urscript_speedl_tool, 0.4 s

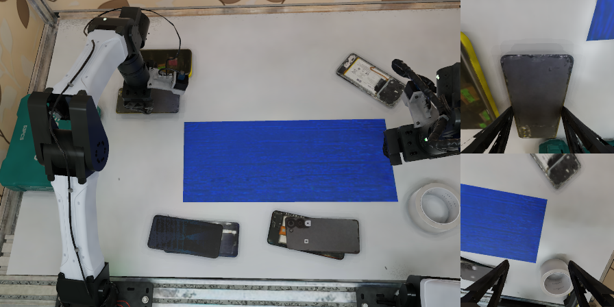R 316 727 293, -4 97 24, 99 0 16, 92. L -256 819 476, 0 100 -1, -2 -1 -100, 74. Camera 847, -6 93 37, 100 6 0

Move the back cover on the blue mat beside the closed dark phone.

speedl(in_tool([0.000, 0.000, 0.000, 0.00, 0.00, 0.00]), a=5) # right
rq_move(5) # right
speedl(in_tool([0.000, 0.002, 0.002, 0.00, 0.00, 0.00]), a=5) # left
rq_move(68) # left
